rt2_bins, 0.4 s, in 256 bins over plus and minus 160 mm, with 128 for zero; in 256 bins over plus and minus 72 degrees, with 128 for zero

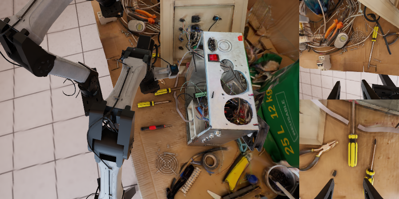R 254 151 74, 27 0 -96, -6 -100 -1, 47. L 195 392 250, 32 26 -91, 1 -96 -27, 35. Camera 146 -170 817, 10 34 -94, 96 -28 0

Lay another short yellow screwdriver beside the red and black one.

0 128 128 128 128 128 129 125 128 128 128 128 128 128 161
